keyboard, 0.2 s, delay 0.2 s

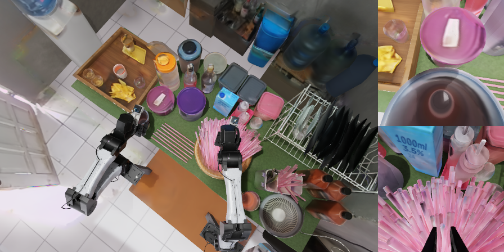R 180 1066 194, 17 83 53, 95 0 -30, 18. L -235 1125 278, 29 74 61, 90 1 -44, 75. Camera 1264, 0 98 21, 100 0 0

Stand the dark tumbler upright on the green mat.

R> f1 s1 x1 L> f1 x6
